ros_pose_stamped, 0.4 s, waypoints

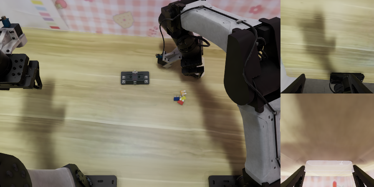R 392 -136 19, -6 -48 -88, 100 -9 -2, 83. L 237 347 190, 0 1 -100, 0 -100 -1, 76. Camera 43 61 622, 37 0 -93, 0 -100 0
right_pose: {position: {x: 0.3919, y: -0.1361, z: 0.0189}, orientation: {x: 0.715, y: 0.654, z: -0.188, w: 0.161}}
right_gripper: {position: 0.0827}
left_pose: {position: {x: 0.2370, y: 0.3466, z: 0.1903}, orientation: {x: -1.000, y: -0.002, z: 0.001, w: 0.003}}
left_gripper: {position: 0.0756}

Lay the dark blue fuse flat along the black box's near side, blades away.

right_pose: {position: {x: 0.3920, y: -0.1356, z: 0.0297}, orientation: {x: 0.716, y: 0.655, z: -0.185, w: 0.158}}
right_gripper: {position: 0.0945}
left_pose: {position: {x: 0.2368, y: 0.3468, z: 0.1901}, orientation: {x: -1.000, y: -0.002, z: 0.001, w: 0.004}}
